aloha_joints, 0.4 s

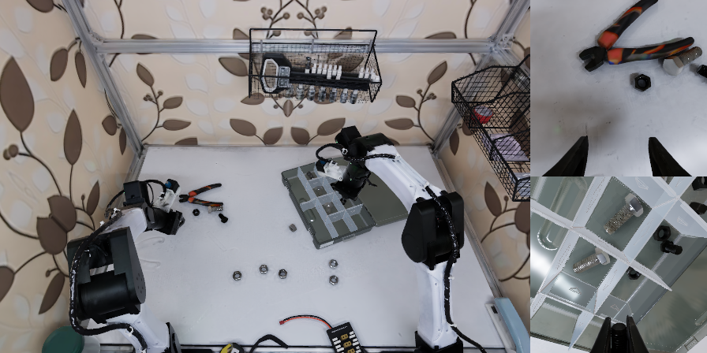R joints 18 128 117 -72 3 -36, 446 -169 100, 15 0 -99, 80 -59 12, 13. L joints 16 97 55 -21 19 32, 384 361 55, 52 -19 -83, -35 -94 0, 54. Camera -121 64 881, 63 2 -78, 1 -100 -1
[0.276, 1.687, 0.962, -0.363, 0.324, 0.559, 0.58, 0.311, 2.229, 2.046, -1.249, 0.054, -0.633, 0.14]

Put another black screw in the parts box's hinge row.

[0.276, 1.687, 0.962, -0.363, 0.324, 0.559, 0.58, 0.279, 2.242, 2.020, -1.196, 0.090, -0.616, 0.00]
